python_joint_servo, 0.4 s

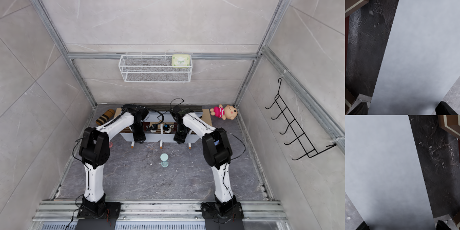R joints 28 122 100 -63 2 -44, 383 -113 72, 9 0 -100, 94 -32 8, 67. L joints -23 120 98 -63 -2 51, 391 146 70, 8 0 -100, -96 -28 -8, 68. Camera -125 -53 888, 65 -1 -76, 0 -100 0
right.servo_j([0.488, 2.123, 1.746, -1.103, 0.033, -0.773])
right.gripper.move(0.067)
left.servo_j([-0.406, 2.097, 1.716, -1.108, -0.043, 0.888])
left.gripper.move(0.068)

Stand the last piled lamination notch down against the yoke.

right.servo_j([0.537, 1.857, 1.681, -0.950, 0.218, -0.731])
right.gripper.move(0.064)
left.servo_j([-0.464, 1.813, 1.639, -0.950, -0.198, 0.807])
left.gripper.move(0.064)
